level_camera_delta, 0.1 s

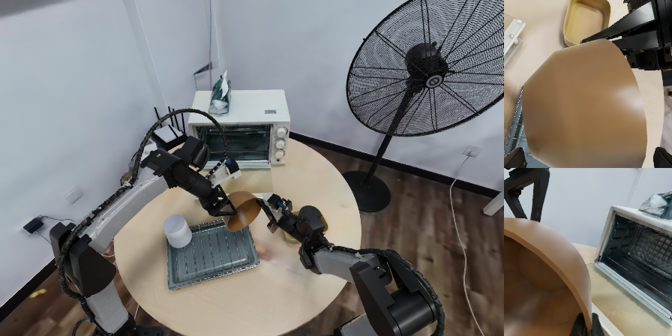R 20 644 474, -74 0 67, 65 -26 71, 5. L -80 604 442, 61 79 7, 42 -25 -87, 92. Camera 873, -1 72 70, 100 1 0

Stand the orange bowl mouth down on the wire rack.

R500502501500500500495 L504503505501501498501
